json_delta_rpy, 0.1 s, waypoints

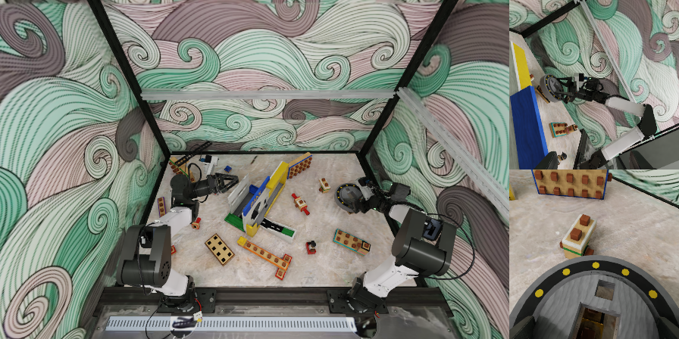R 396 -384 94, 72 43 -54, 57 -82 11, 90. L 336 132 285, 25 -96 8, -47 -5 88, 53. Camera -116 52 876, 65 1 -76, 0 -100 -1

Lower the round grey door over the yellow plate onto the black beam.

{"right": {"position": {"x": -4.1, "y": 3.5, "z": -2.0}, "rotation": {"roll": 1.0, "pitch": 0.5, "yaw": 0.7}, "grip": 0.51}, "left": {"position": {"x": -0.3, "y": 0.0, "z": 0.5}, "rotation": {"roll": 0.0, "pitch": 0.0, "yaw": -0.1}, "grip": 0.56}}
